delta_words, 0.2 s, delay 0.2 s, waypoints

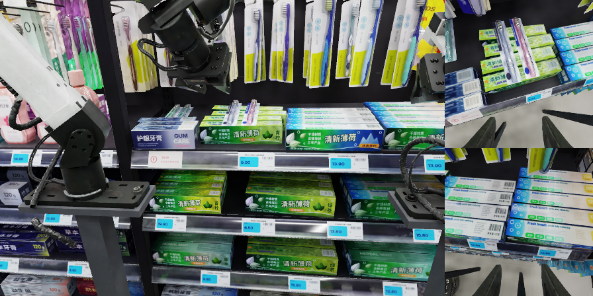R 357 153 543, 1 65 76, 100 1 -2, 42. L -21 132 605, 31 70 64, 92 -5 -39, 50. Camera 281, -2 40 92, 100 5 0

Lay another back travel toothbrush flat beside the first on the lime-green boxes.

R right 1 tipaway 0 open 1 L left 13 down 12 near 3 tipnear 1 tipleft 3 open 1
